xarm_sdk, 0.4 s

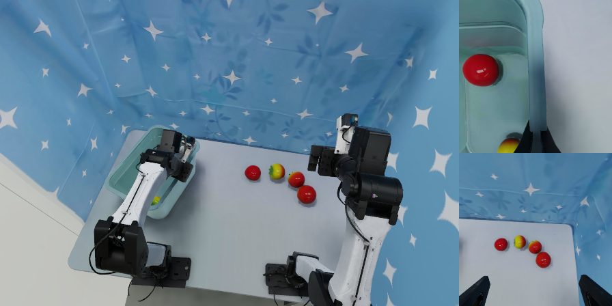R 231 -249 418, 76 -4 -64, -4 -100 1, 94. L 303 186 159, 41 -12 -90, -39 -92 -6, 8. Camera -170 13 971, 57 1 -82, 6 -100 3
right.set_servo_cartesian([230.8, -249.4, 418.1, 179.2, -49.9, -1.9])
right.set_gripper_position(844)
left.set_servo_cartesian([302.7, 185.7, 158.6, -176.1, -25.2, -24.8])
left.set_gripper_position(71)

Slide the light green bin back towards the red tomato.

right.set_servo_cartesian([230.8, -249.3, 418.1, 179.2, -49.9, -1.9])
right.set_gripper_position(850)
left.set_servo_cartesian([302.4, 193.8, 159.6, -175.6, -24.9, -22.0])
left.set_gripper_position(16)
